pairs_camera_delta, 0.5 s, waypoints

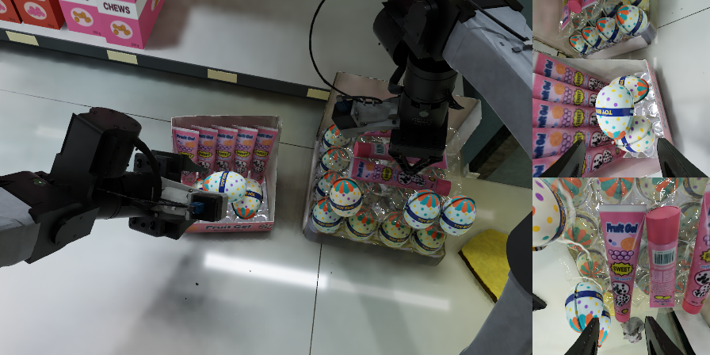R 211 -30 663, 13 55 82, 26 -82 51, 41. L -101 22 660, 61 1 79, -11 99 7, 65. Camera 700, 10 -51 -86

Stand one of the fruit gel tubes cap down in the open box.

R: position x=+1 y=+30 z=+46 rotation rx=-0.4 ry=+0.3 rz=-0.2 grip=-1 | L: position x=+42 y=-8 z=+37 rotation rx=+0.7 ry=+1.3 rz=+0.5 grip=-1
